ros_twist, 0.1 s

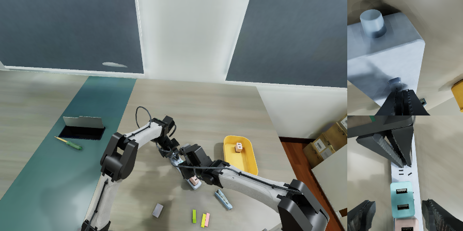R 304 -11 101, 51 38 -77, 59 -80 0, 44. L 368 28 42, -20 -53 -82, 57 -75 34, 0. Camera -80 39 838, 69 2 -73, 7 -100 3

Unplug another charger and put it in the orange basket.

right_twist: {linear: {x: 0.032, y: 0.010, z: -0.078}, angular: {x: 0.04, y: -0.04, z: 0.10}}
right_gripper: {position: 0.044}
left_twist: {linear: {x: 0.000, y: 0.000, z: 0.000}, angular: {x: 0.00, y: 0.00, z: 0.00}}
left_gripper: {position: 0.000}
